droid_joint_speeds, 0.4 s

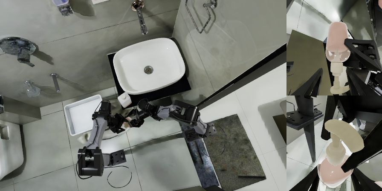R joints 52 122 51 39 -41 -44, 198 125 33, -12 91 -40, 91 26 31, 66. L joints -18 87 50 -58 39 -54, 177 147 86, -26 -56 -79, 66 -70 28, 57. Camera 48 64 1193, 25 -7 -97, -28 -96 0

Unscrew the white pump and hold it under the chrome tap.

[0.00, 0.00, 0.00, 0.00, 0.00, 0.00, 0.72, -0.06, 0.00, -0.05, 0.10, -0.01, -0.08, 0.39]
